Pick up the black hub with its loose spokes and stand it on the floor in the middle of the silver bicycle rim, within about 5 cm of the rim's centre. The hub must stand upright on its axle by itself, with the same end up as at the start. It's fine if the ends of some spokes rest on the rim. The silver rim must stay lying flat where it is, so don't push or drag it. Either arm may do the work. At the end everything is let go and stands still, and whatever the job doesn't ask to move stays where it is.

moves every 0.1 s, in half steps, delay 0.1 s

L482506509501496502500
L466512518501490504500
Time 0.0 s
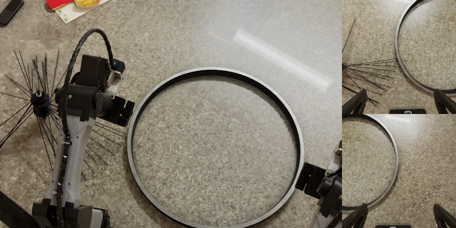C564 R590745326517589543592502460093 L463748378519590539592498461094

L444518531502484506500
L429520543505482507500
L437516542507484506500
L436518545507486506500
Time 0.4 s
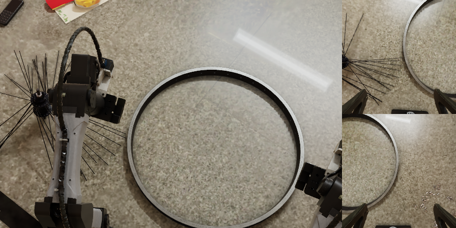C564 R590745326517589543592502460093 L454751382513591540595500469094

L435518548509486507500
L429518550509484507500
L426520551509482507500
L425518554510482509500
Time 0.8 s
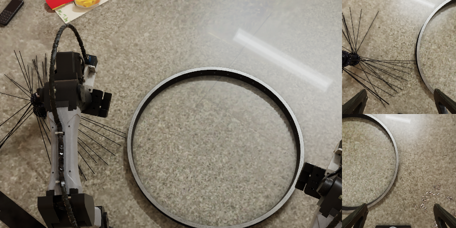C564 R590745326517589543592502460093 L444755387507590542598503479094

L426516551508482510500
L424518552508482510500
L420518554508482510500
L421518551508482510500
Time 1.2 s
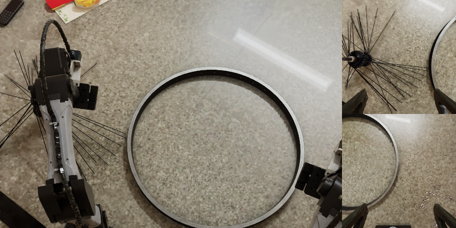C564 R590745326517589543592502460093 L433759394500590544599506489094

L419518552508480510500
L418518552510480509500
L419514552510480509500
L424512548510480509500
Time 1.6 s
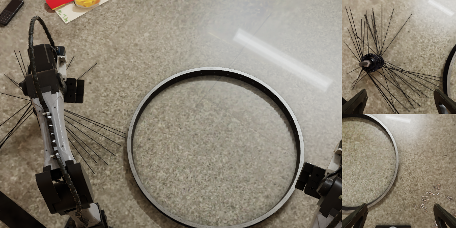C564 R590745326517589543592502460093 L421764400492589544600509499094

L434506544510482509500
L441498541512484508500
L448494536512486508500
L457488532511488506500
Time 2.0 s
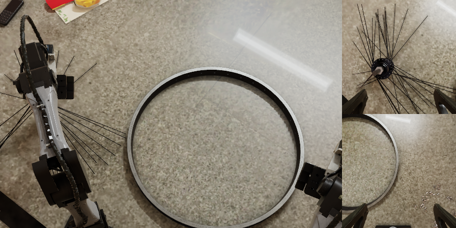C564 R590745326517589543592502460093 L413768405486589544599512507094

L463484530511490506500
L465484527510490504500
L467482526510490504500
L467484524510490504500
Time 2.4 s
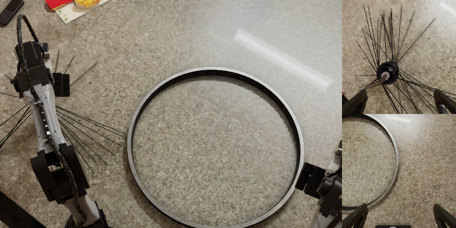C564 R590745326517589543592502460093 L409769407483588544599513510094

L467484524509490505500
L468484523509492505500
L472482522509492505500
L477482518510494503500
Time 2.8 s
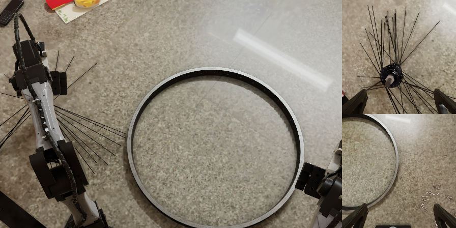C564 R590745326517589543592502460093 L407770408481588544598514513094

L481480516510494503500
L483480516510494503500
L484480515508496503500
L486482514508496503500
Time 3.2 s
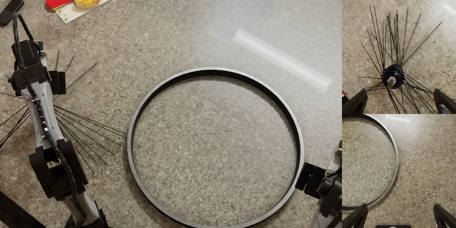C564 R590745326517589543592502460093 L406770409481587545598515514094

L487484512507496501500
L491490506
L495496504
hold
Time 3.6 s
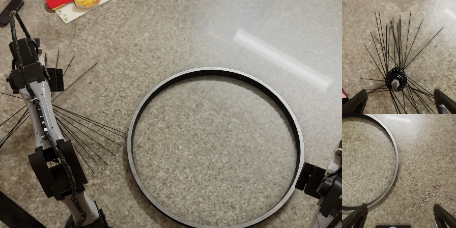C564 R590745326517589543592502460093 L404768410479586547598515516094

hold
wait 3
L495512498
L488524498
L483542496501502502500
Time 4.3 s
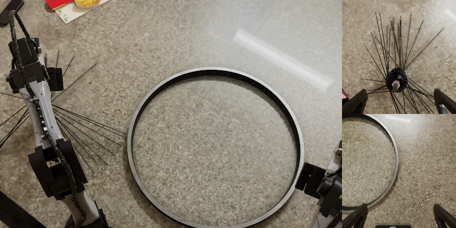C564 R590745326517589543592502460093 L403768411479585548597515517094

L482560492
L488562492
L492546497503504501500
L498530501504504500500
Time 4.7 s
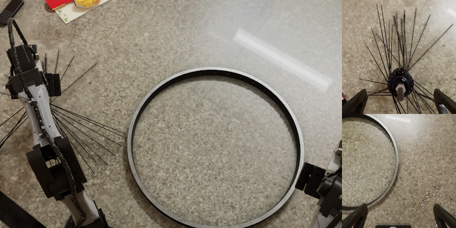C564 R590745326517589543592502460093 L400775410477586546597516518094

L502522499504506500500
L504510499502506499500
L505508496
L506508493
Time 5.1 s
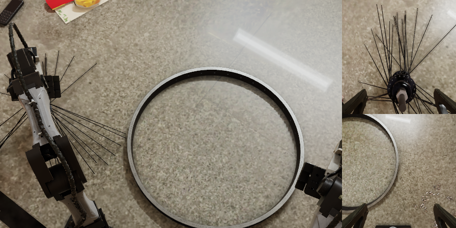C564 R590745326517589543592502460093 L399778411477585548597516518094

L508508493
L508508493499504498460
L508508493499504498460
L508508493499504498460
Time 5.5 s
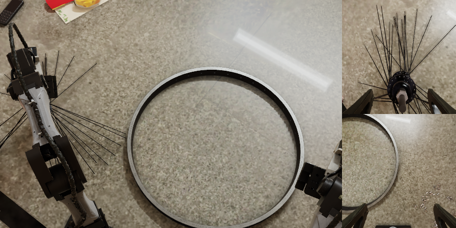C564 R590745326517589543592502460093 L399778411477585548597516518065

L506502493500502500460
L503496497501502502460
L501490497503500501473
L501490497503500501490
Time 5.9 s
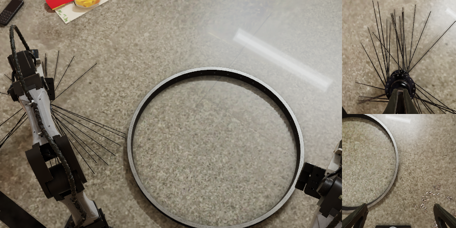C564 R590745326517589543592502460093 L400780410479586547597515516009

L501490497503500501492
L499490498503500501492
L500492500503500501492
L498480501
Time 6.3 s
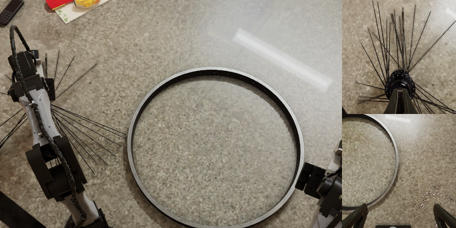C564 R590745326517589543592502460093 L400780410479586547598515516009

L498468501
L499440503
L497412503
L495384509506500504492
L490372517509500505492
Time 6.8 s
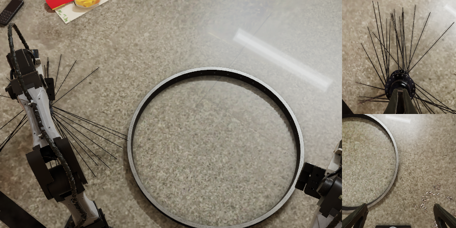C564 R590745326517589543592502460093 L401776407481588544598514515009

L487404522511500506492
L488446520509500505492
L491486516
L493494514
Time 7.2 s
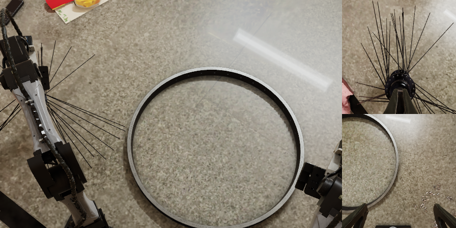C564 R590745326517589543592502460093 L401762408480586547598515516009

L488490520505498502492
L487484527509498505492
L485482527509498505492
L487476522511498506492
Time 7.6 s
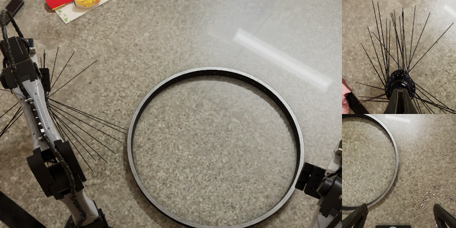C564 R590745326517589543592502460093 L401765407481588544598514515009

L490472519511500506492
L492478512509500505492
L496484506506500504492
L497492503
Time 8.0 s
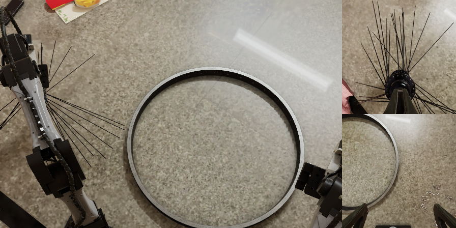C564 R590745326517589543592502460093 L400762410480586547598515516009

hold
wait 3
L522498500500504500492
L542498503500508500492
L569498505500512500492
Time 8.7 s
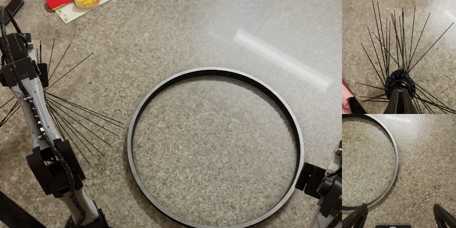C564 R590745326517589543592502460093 L400762410479585548598515516009

L591496502500518500492
L587496497499516498492
L586496494499514498492
L584498490499514498492
